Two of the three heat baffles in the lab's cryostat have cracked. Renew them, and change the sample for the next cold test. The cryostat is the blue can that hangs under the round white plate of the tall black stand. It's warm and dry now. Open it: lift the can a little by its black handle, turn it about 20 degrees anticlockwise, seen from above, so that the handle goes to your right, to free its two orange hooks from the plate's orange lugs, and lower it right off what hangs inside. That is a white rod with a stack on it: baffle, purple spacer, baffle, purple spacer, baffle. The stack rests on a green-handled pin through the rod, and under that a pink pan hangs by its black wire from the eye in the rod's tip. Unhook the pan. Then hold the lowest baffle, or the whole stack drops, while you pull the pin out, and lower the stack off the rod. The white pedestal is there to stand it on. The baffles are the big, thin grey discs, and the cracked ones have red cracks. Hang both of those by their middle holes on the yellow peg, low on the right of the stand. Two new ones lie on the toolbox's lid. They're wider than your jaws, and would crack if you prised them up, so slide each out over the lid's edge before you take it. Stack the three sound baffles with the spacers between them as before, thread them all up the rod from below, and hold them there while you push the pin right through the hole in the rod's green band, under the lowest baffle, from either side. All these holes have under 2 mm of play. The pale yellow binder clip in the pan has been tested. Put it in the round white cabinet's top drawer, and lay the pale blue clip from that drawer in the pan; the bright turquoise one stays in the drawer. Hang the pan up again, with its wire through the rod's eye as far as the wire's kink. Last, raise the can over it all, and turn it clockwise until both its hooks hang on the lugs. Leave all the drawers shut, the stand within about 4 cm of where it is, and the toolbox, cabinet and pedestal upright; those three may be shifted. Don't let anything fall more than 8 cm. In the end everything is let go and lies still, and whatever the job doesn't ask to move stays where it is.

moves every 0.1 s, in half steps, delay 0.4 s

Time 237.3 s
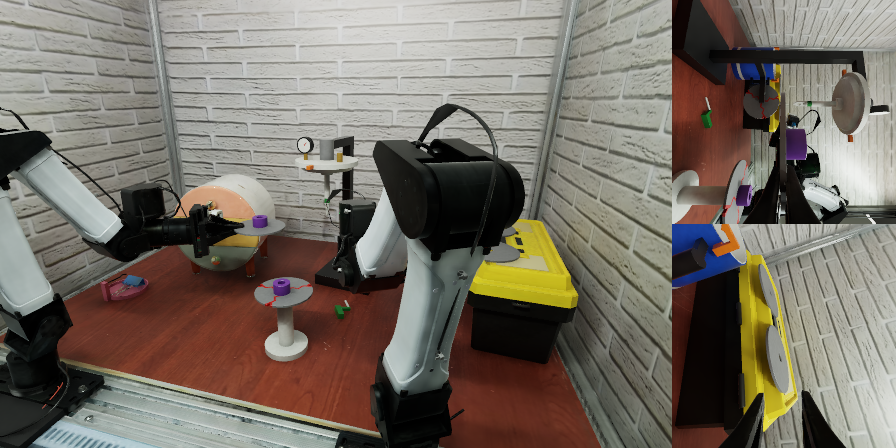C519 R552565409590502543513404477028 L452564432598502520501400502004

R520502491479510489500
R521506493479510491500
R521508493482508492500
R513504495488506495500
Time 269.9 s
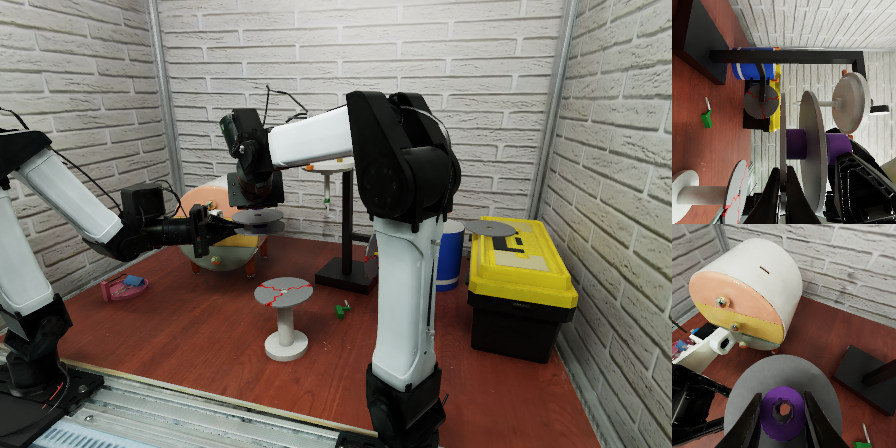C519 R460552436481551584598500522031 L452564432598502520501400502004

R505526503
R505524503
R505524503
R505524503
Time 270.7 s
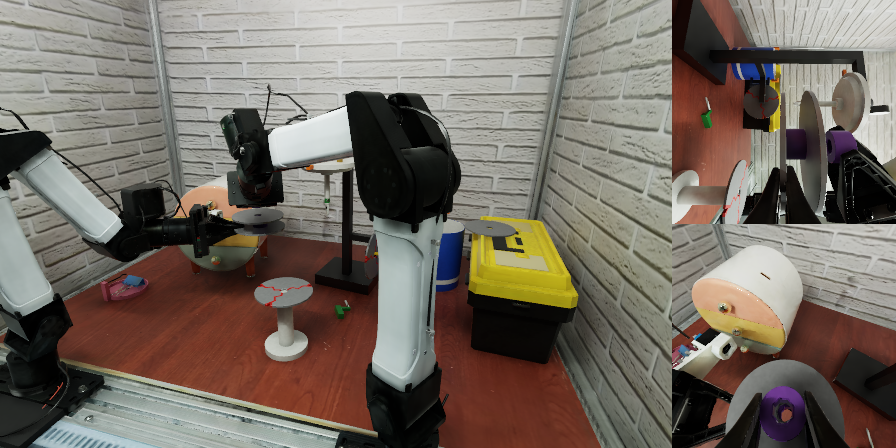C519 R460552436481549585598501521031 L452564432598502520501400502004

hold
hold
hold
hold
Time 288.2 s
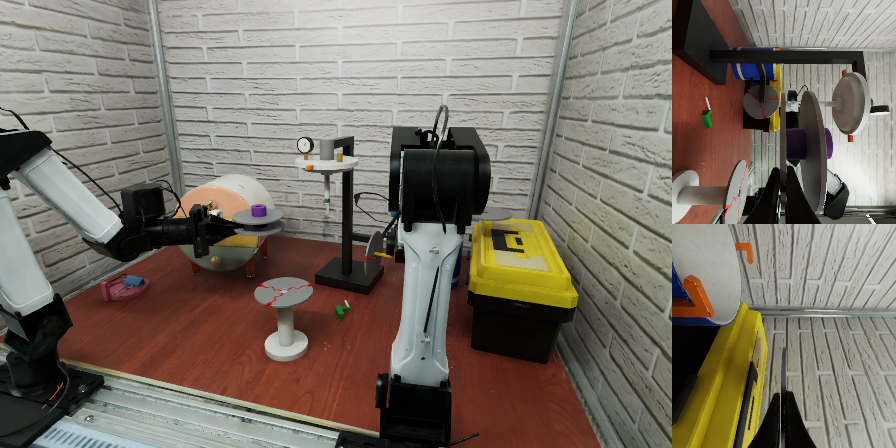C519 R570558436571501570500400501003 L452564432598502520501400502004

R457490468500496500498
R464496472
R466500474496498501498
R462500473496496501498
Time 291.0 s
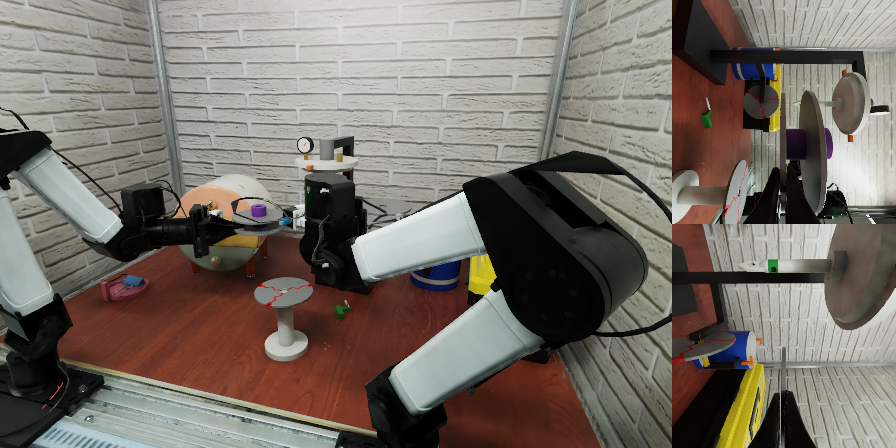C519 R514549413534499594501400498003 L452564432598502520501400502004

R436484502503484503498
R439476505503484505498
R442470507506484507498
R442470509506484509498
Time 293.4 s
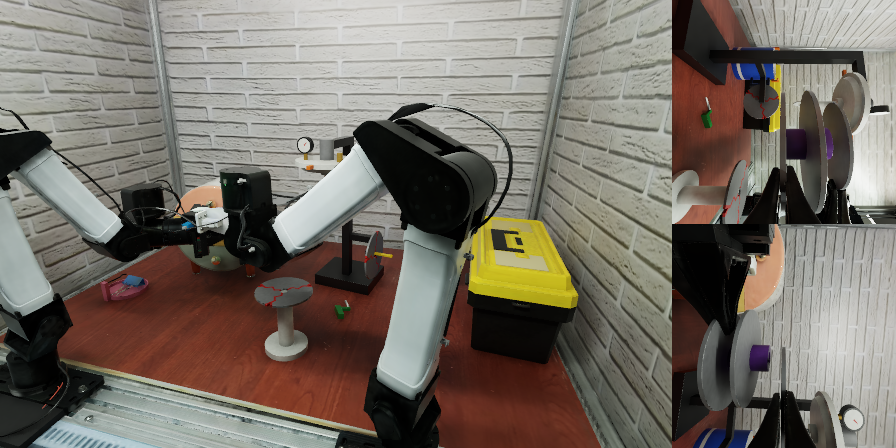C519 R462549422485502599497400501004 L452564432598502520501400502004

R480496518504494509497
R486498516504496509497
R487504514504496507497
R487510514501496506497
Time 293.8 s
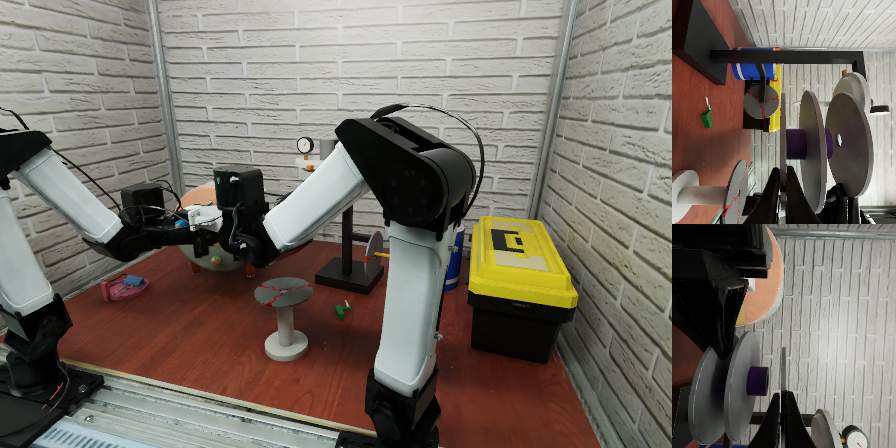C519 R457549425482501598498400501004 L452564432598502520501400502004

R488510511501496506497
R490508511
R492506510
R492508510
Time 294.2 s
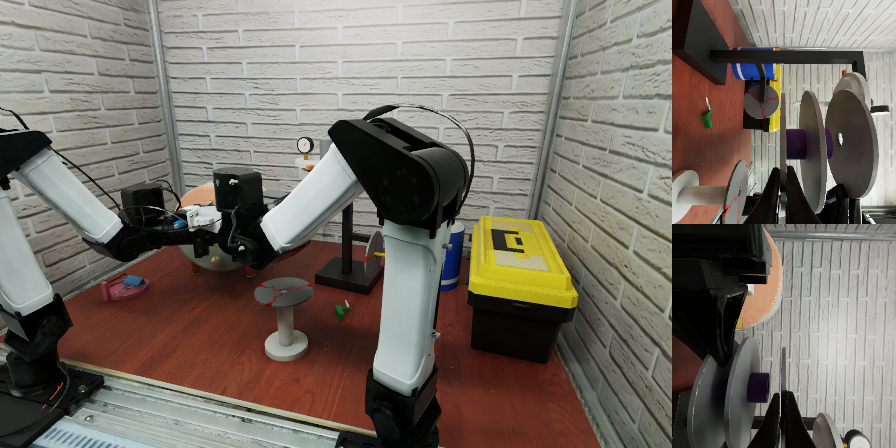C519 R456549425481500598499400500004 L452564432598502520501400502004

R492508510
R492510510
R492508508
R495502505
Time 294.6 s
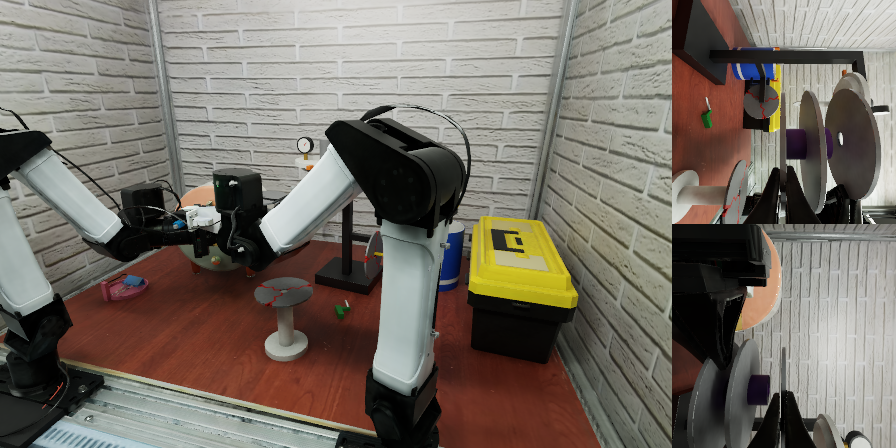C519 R456549426481500598500400499004 L452564432598502520501400502004

R496496501
R498494500
R500496500
hold
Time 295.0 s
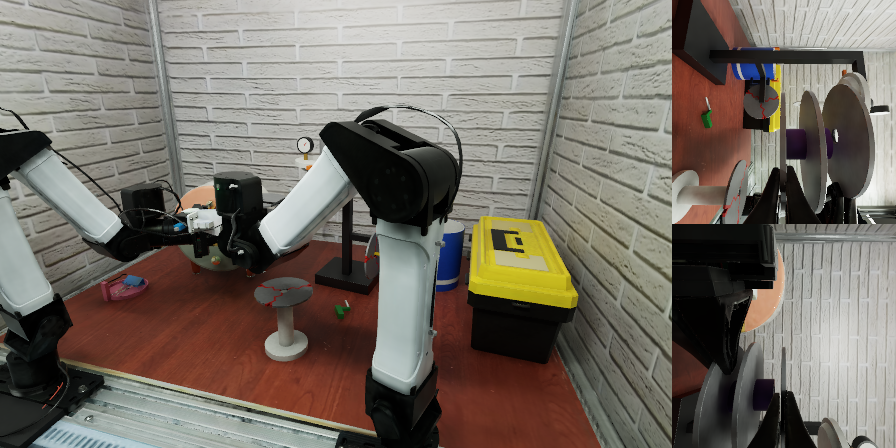C519 R455551427480500598500400500004 L452564432598502520501400502004

hold
hold
R500500498
R501500496
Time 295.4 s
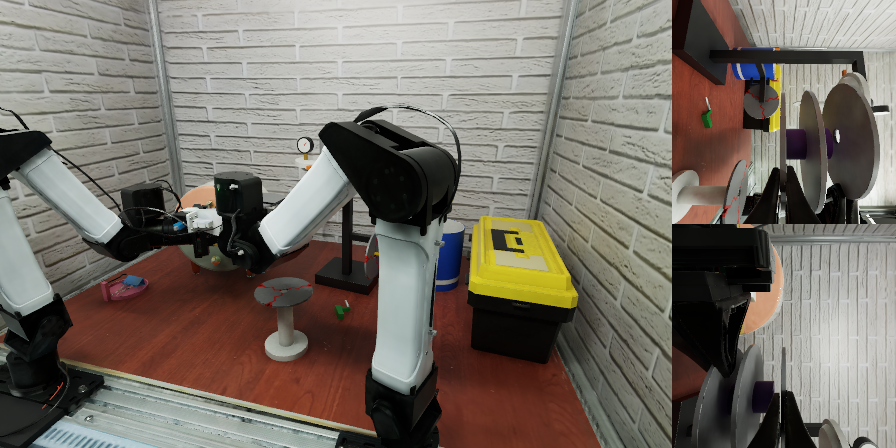C519 R455550427480499598501400499004 L452564432598502520501400502004

R498502492
R499506490
R502508491
R499512490
R499518490
R500522492
R502522493
R503518495
R503514495
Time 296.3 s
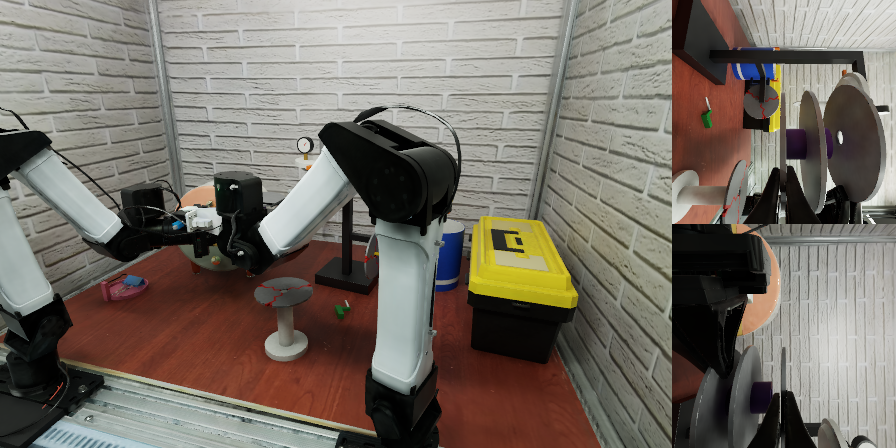C519 R455550426479498598503400499004 L452564432598502520501400502004

R503514495
R503514495
R503514495
R503512495
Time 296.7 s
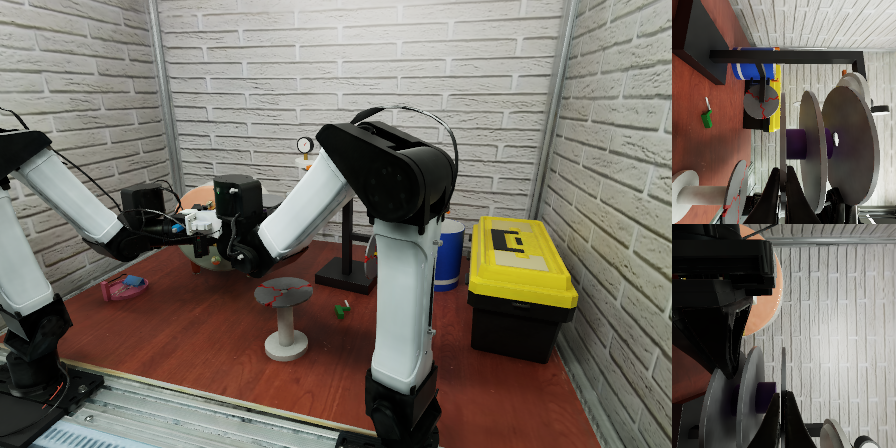C519 R454551426479498598502400499004 L452564432598502520501400502004

R501508498
R501504498
hold
hold
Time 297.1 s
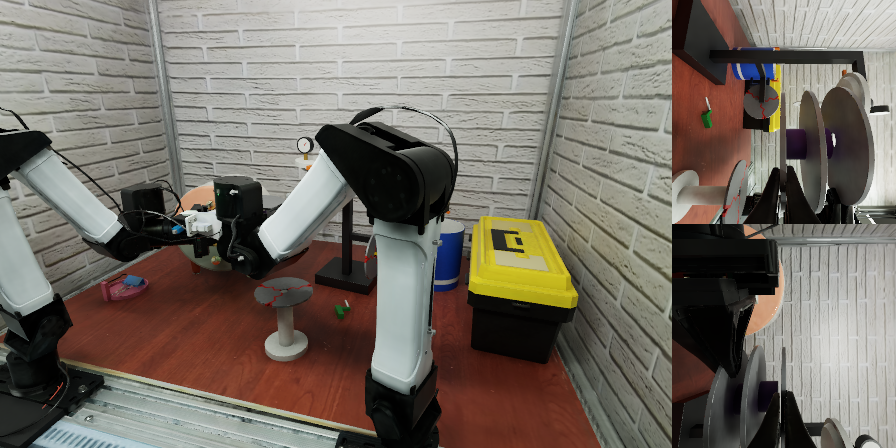C519 R454552426479499598502400499004 L452564432598502520501400502004

hold
hold
R500500500500500500514
R500500500500500500513
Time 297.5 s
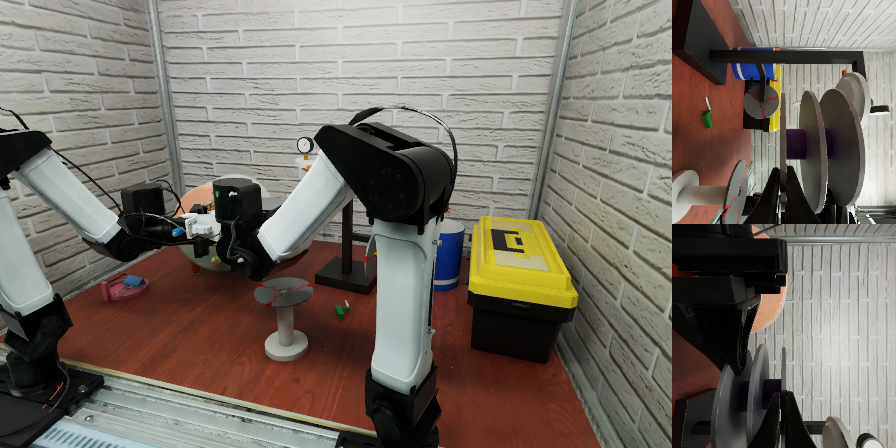C519 R455553425480499598501400499004 L452564432598502520501400502004

R500500500500500500511
hold
hold
hold
R503502495
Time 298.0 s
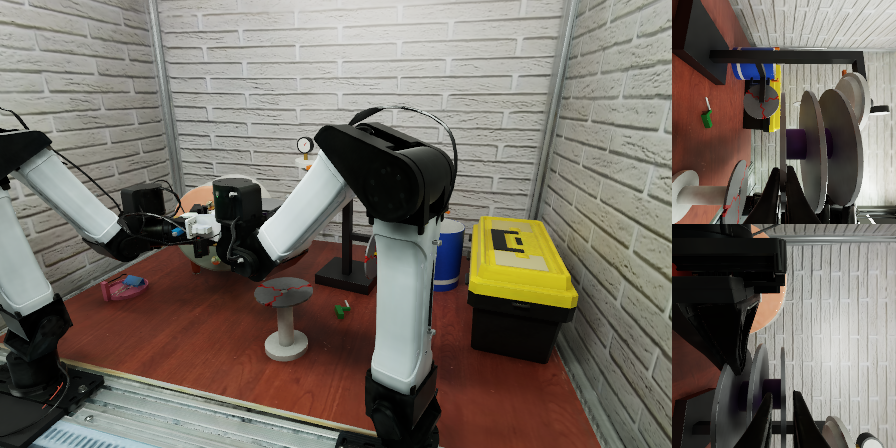C519 R455553425480499598502400499015 L452564432598502520501400502004

R505502488
R506500482500502498500
R507494480
R509486479
R513484478
R515482480
R513480480
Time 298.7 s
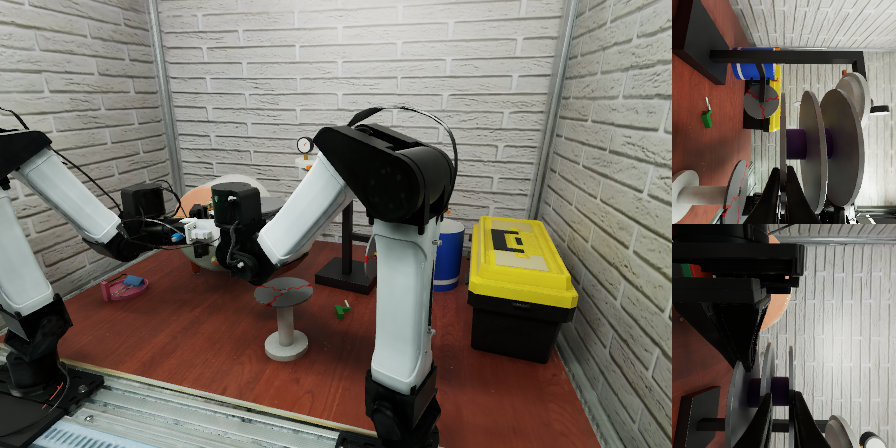C519 R455555424480500598500400500016 L452564432598502520501400502004

R515480469
R514482459503498503500
R516486459503486503500
R516488465503476503500
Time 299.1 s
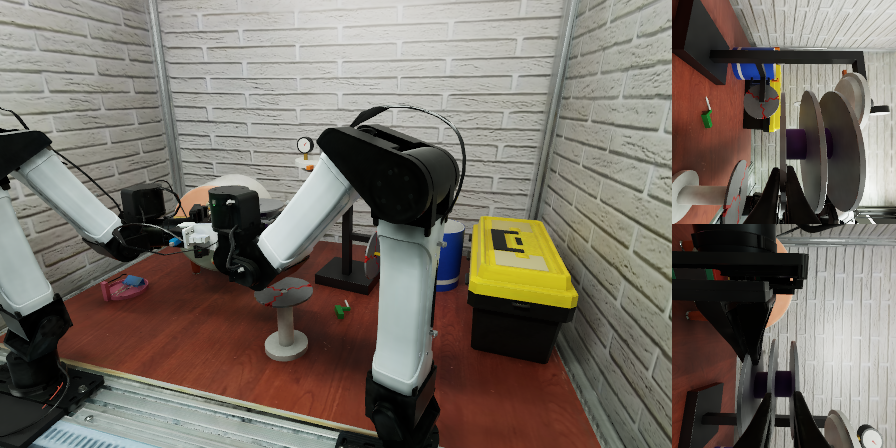C519 R455556421480501598499400501016 L452564432598502520501400502004

R525494477502468501500
R527498483502462501500
R530502488502462500500
R524504488502462500500
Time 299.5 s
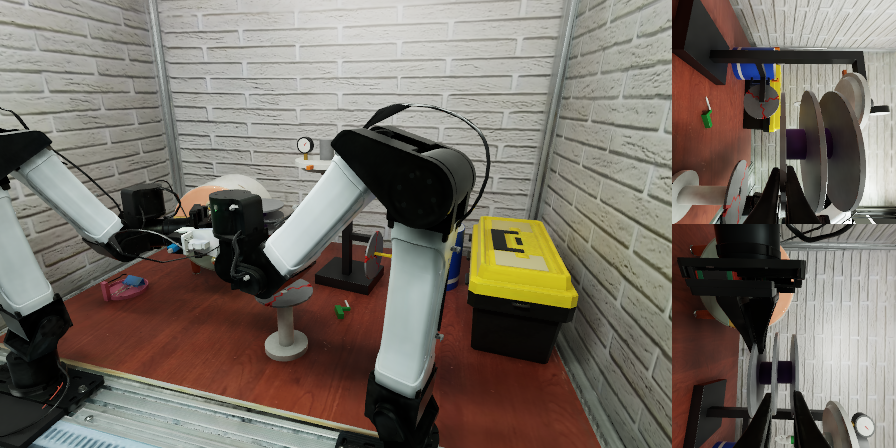C519 R457556415477501597499400501016 L452564432598502520501400502004

R519506485501460498500
R523510484501458498500
R525512485501460496500
R525514483501460496500
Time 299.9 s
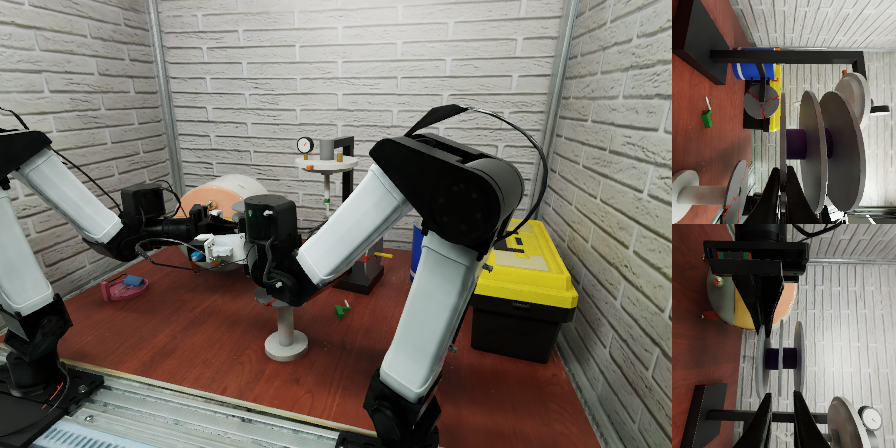C519 R464558413465501594499400501016 L452564432598502520501400502004

R518514483501460496500
R515516480501460496500
R517514479501460496500
R521512476501460496500
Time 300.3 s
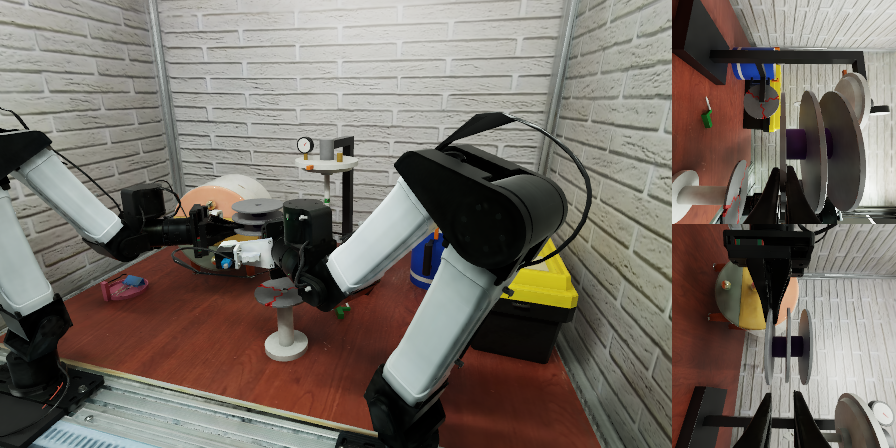C519 R471560413453501588499400501016 L452564432598502520501400502004

R523510478503462495506
R521510476503462495506
R516514475503462495506
R514514474503460495500
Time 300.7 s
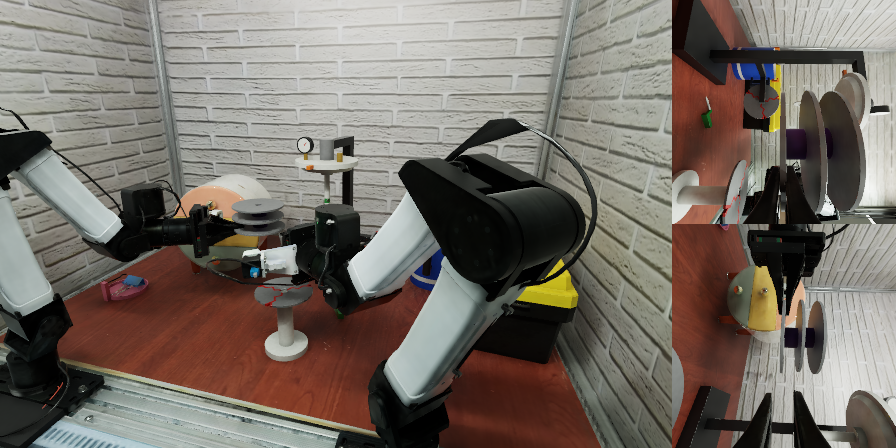C519 R478564414443503582497400502016 L452564432598502520501400502004

R516520473503460495500
R520524472500458494500
R522526474501460496500
R522526474501462496500
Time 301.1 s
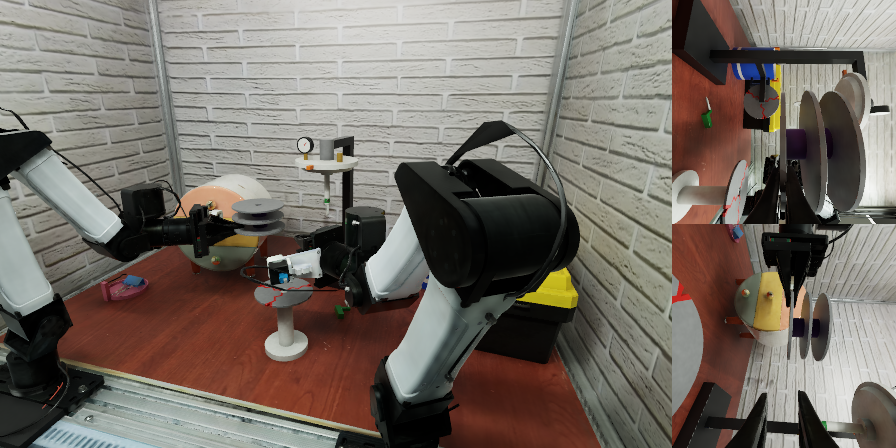C519 R485566413434504575495400502023 L452564432598502520501400502004

R516522473503462497500
R513516472505462497500
R513516472506460499500
R514518474508460500500
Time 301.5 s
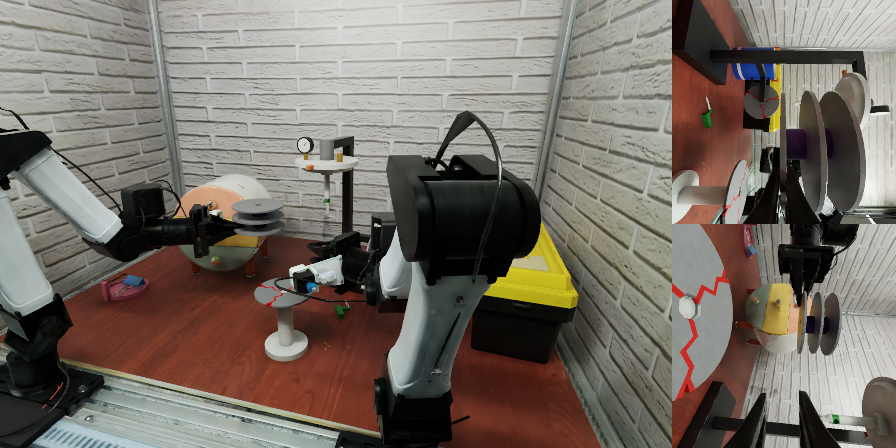C519 R491571413425507566493400503024 L452564432598502520501400502004

R510518475507460502500
R506516474507462502500
R502506477509468504500
R501506481505474505500
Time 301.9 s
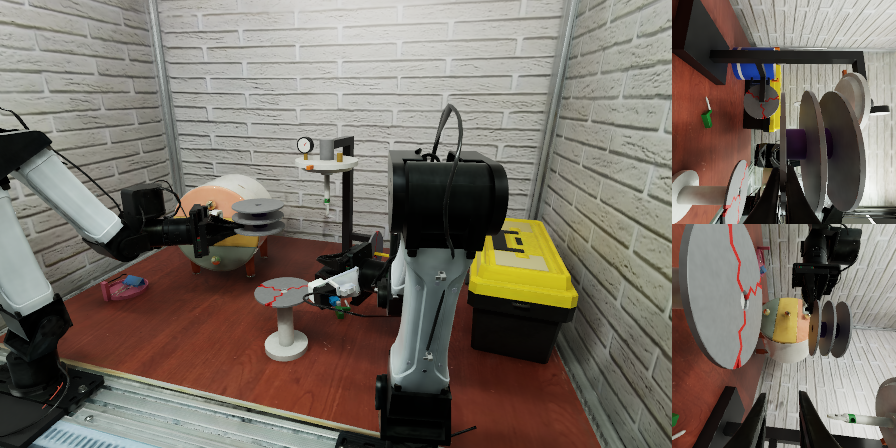C519 R494576410419508557492400503024 L452564432598502520501400502004

R501510487501480504500
R502508491501484504500
R503508495499486504500
R505512497495488505500
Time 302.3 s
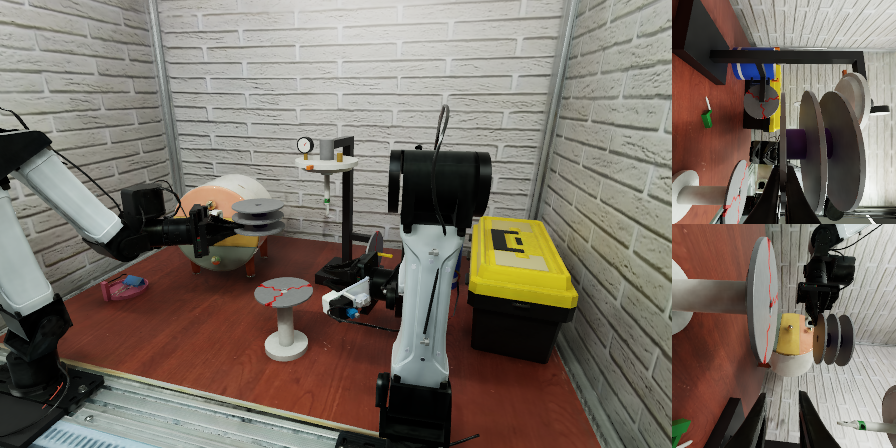C519 R497581408411507545493400501024 L452564432598502520501400502004

R505510497495488503500
R506504499499490502500
R503500497497492503500
R502500493495494505500
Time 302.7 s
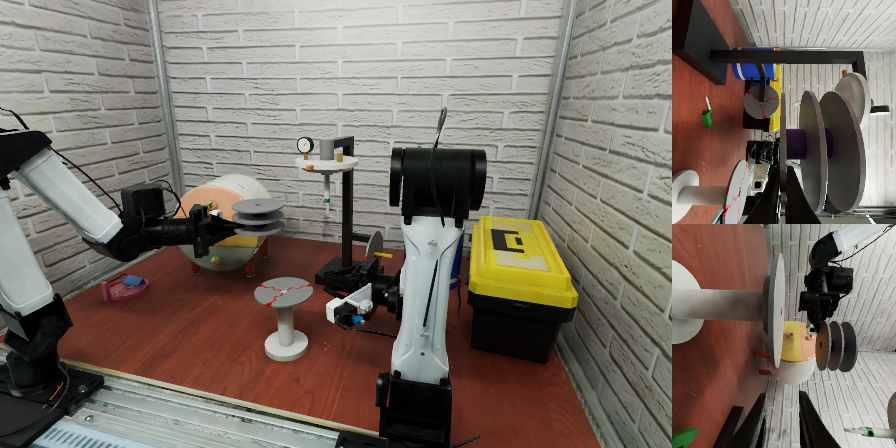C519 R496584407408506539494400501024 L452564432598502520501400502004

R502500493495494505500
R503500495493494506500
R502500493493494504500
R500500494493496504500
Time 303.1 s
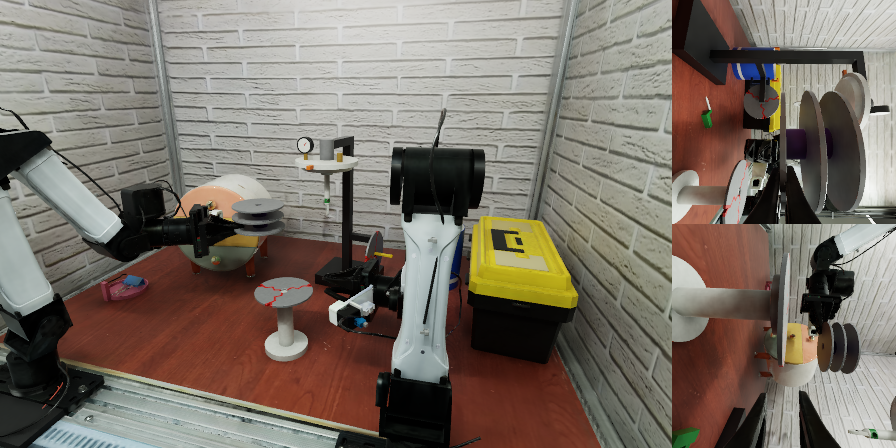C519 R497584407408506538494400500024 L452564432598502520501400502004

hold
R500496500
hold
hold
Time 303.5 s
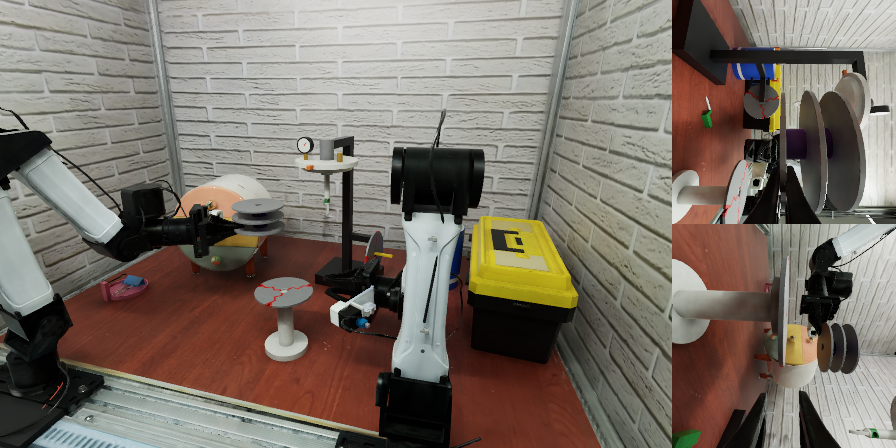C519 R497585407407505536495400501024 L452564432598502520501400502004

hold
hold
hold
R494494501504502499500
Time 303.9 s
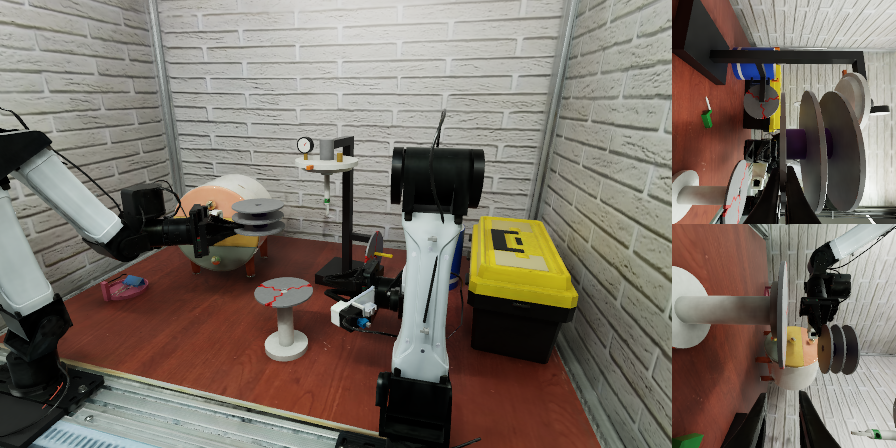C519 R497585406406505535496400502024 L452564432598502520501400502004

R486492502506504499500
R479494497506504499500
R473502492
R473510490
R478512493498506499500
R481512497498506499500
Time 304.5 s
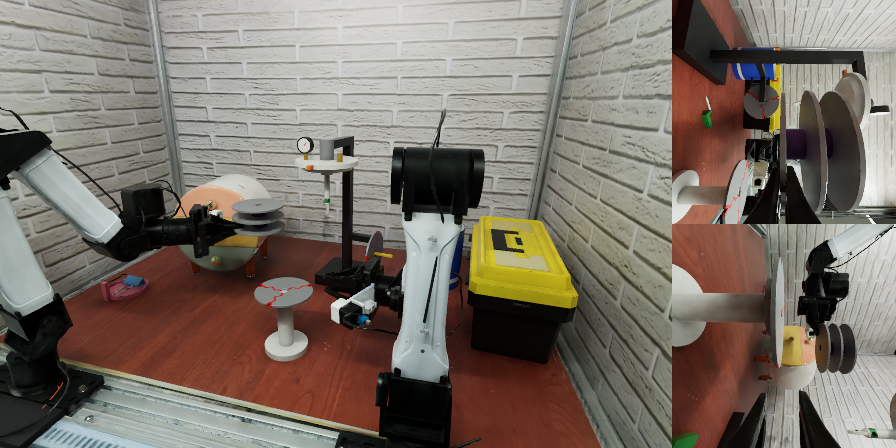C519 R496583407407504535496400501024 L452564432598502520501400502004

R481510499498506499500
R479510497498508500500
R479510497498508500500
R484510496498508500500
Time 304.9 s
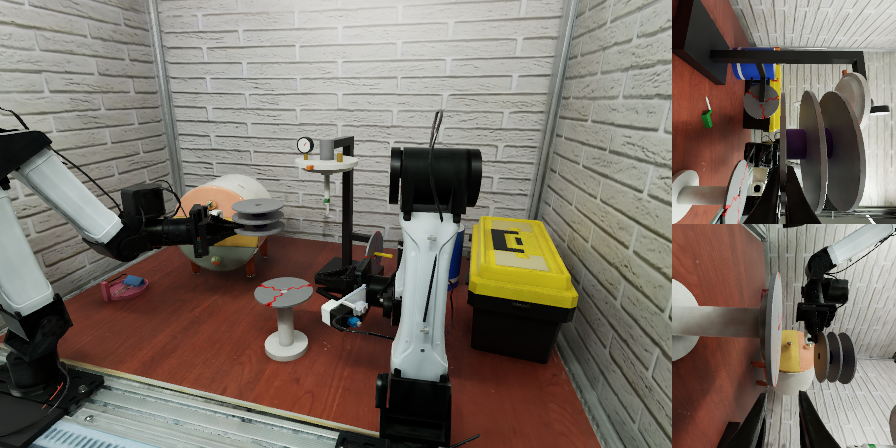C519 R493583405406504534496400500024 L452564432598502520501400502004

R487508497500506498500
R486508495
R483512492498502499500
R485510491
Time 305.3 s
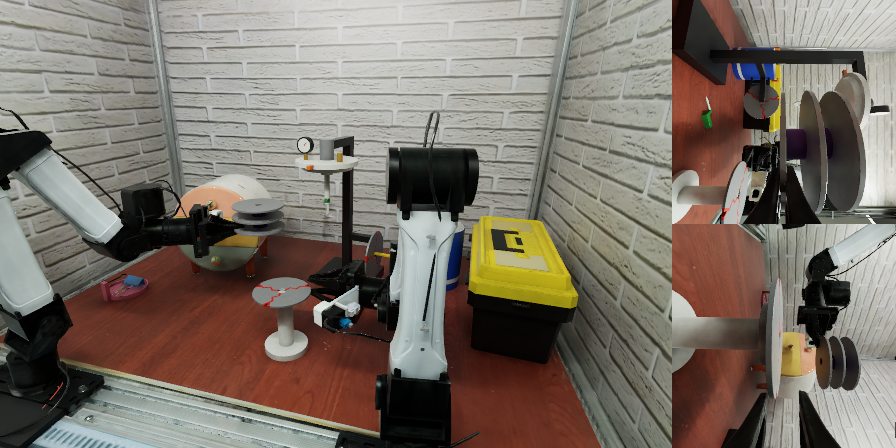C519 R489583405406504535496400501024 L452564432598502520501400502004

R492508494
R497508497
R497508497
R497508497
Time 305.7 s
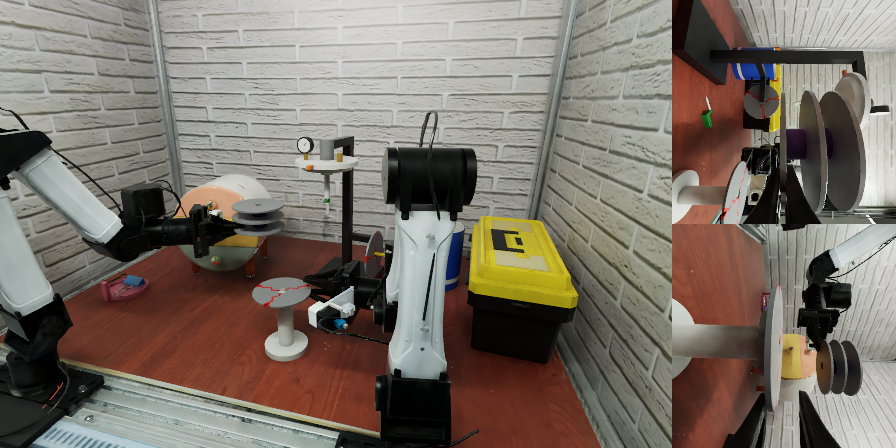C519 R487584404406504534496400502024 L452564432598502520501400502004

R497508497
R498506499
R500504500
hold
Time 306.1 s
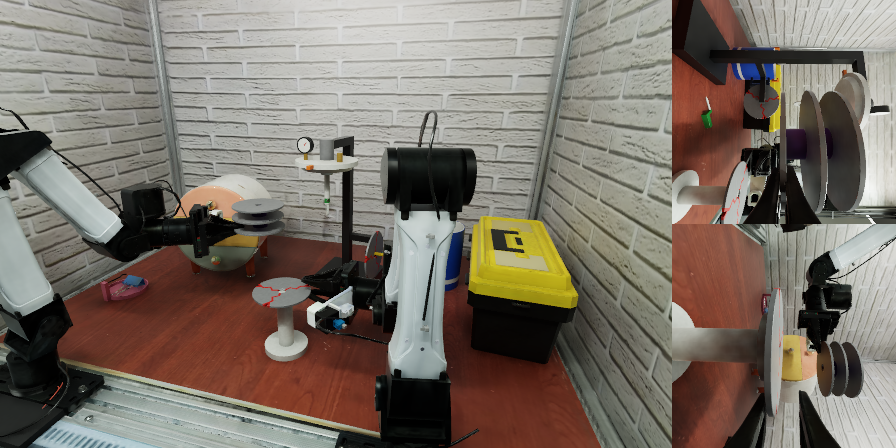C519 R487584404406504534496400502024 L452564432598502520501400502004

hold
hold
hold
hold
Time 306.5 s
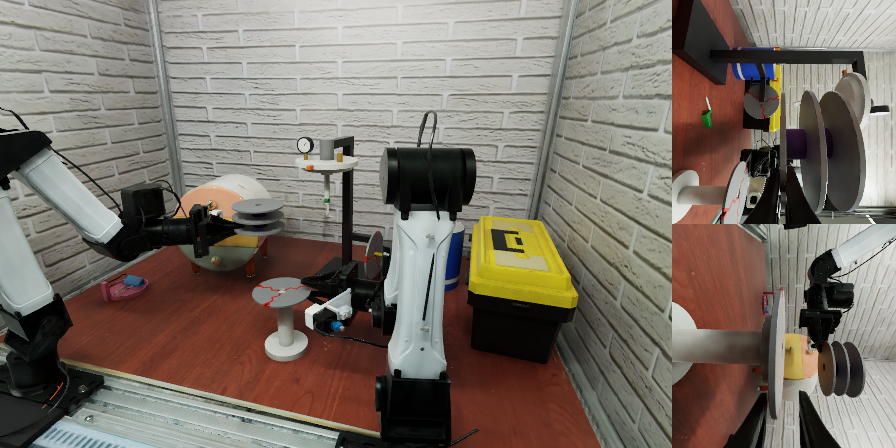C519 R487584404407505536496400502024 L452564432598502520501400502004

hold
hold
R498502500500500500495
R498502500500500500495
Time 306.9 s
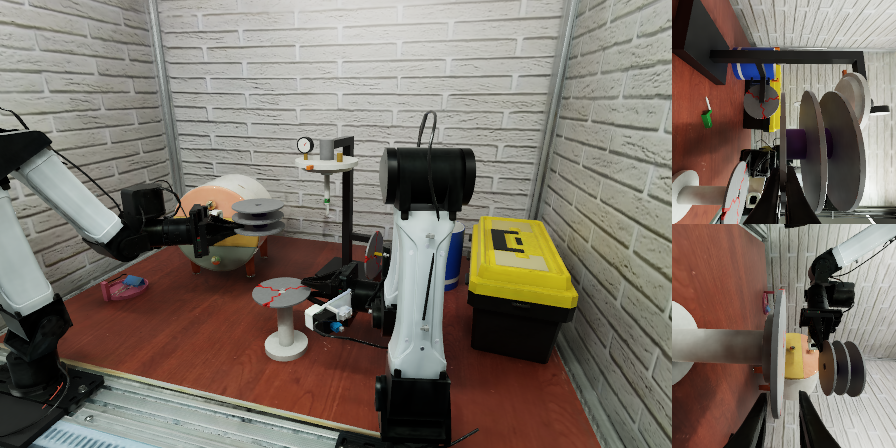C519 R487585404407505536496400502024 L452564432598502520501400502004

R498502499500500500494
R498502499
R498502500500500500482
R499502502500500500483
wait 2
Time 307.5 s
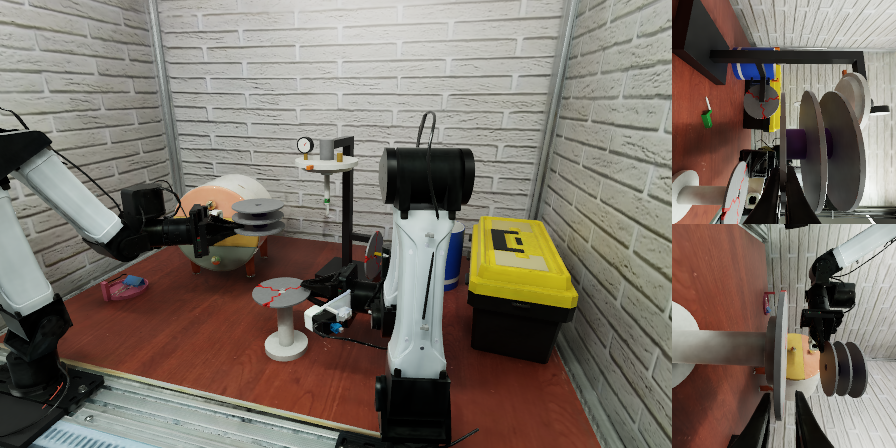C519 R486585404407505536496400502018 L452564432598502520501400502004

hold
hold
hold
hold
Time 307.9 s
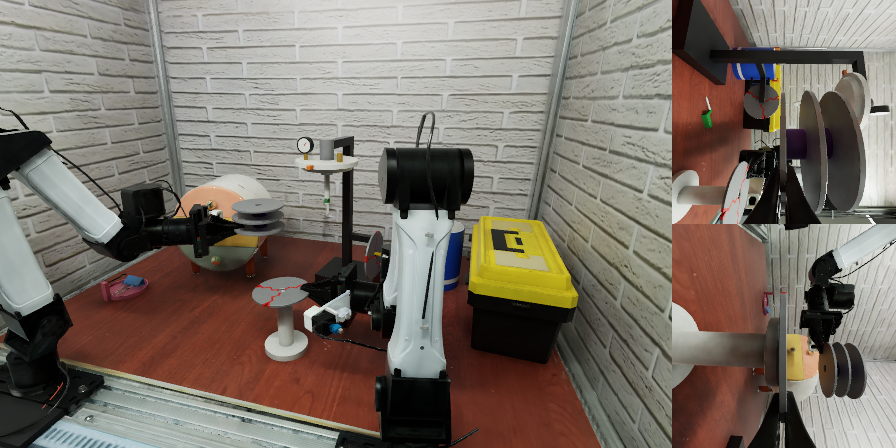C519 R486585403407505536496400501003 L452564432598502520501400502004

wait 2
R500498500492500500498
R500492498488500501498
R506482500482506503498
R512474505480514503498
R525470508477526506498
R535470510471536507498
R540474504469538510497
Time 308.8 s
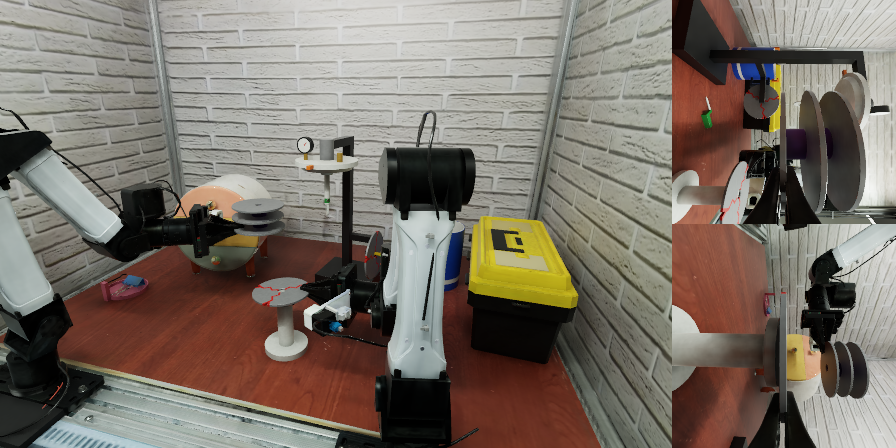C519 R486585403407506536496400505003 L452564432598502520501400502004

R542476502469540510497
R538482503474536511497
R533488502476532510497
R536490503474534513497
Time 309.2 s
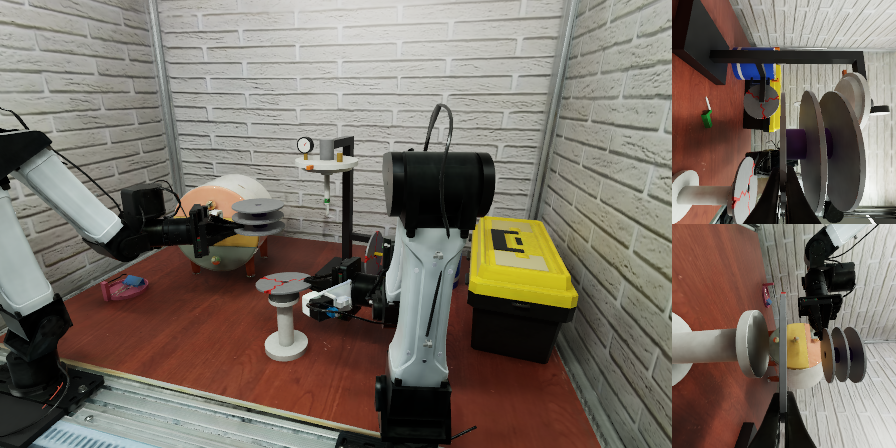C519 R489581404411508545499401516004 L452564432598502520501400502004

R539484500473536515497
R537480499477536514497
R535484499481532513497
R535492499477534516497
